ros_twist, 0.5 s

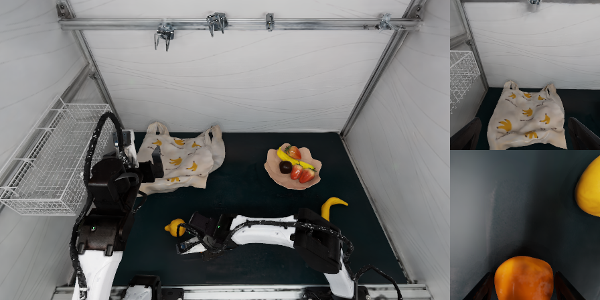R 169 133 31, 17 28 -94, 94 23 24, 65. L 293 296 408, 99 1 -17, 1 -100 0, 93. Camera -128 74 902, 65 -1 -76, -1 -100 1

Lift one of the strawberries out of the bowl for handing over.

right_twist: {linear: {x: 0.020, y: -0.061, z: 0.100}, angular: {x: -0.01, y: 0.02, z: -0.05}}
right_gripper: {position: 0.083}
left_twist: {linear: {x: 0.000, y: 0.000, z: 0.000}, angular: {x: 0.00, y: 0.00, z: 0.00}}
left_gripper: {position: 0.093}
